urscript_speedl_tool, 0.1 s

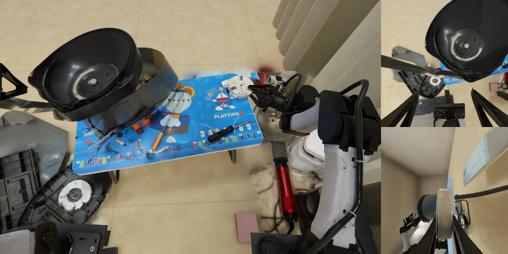R 228 575 464, -85 0 52, -1 100 -1, 25. L -372 283 233, 3 88 47, 100 -1 -3, 92. Camera 587, 0 88 47, 100 0 0

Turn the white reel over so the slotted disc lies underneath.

speedl(in_tool([0.000, 0.000, 0.000, 0.00, 0.00, 0.00]), a=5) # right
rq_move(201) # right
speedl(in_tool([0.000, 0.000, 0.000, 0.00, 0.00, 0.00]), a=5) # left
rq_move(0) # left
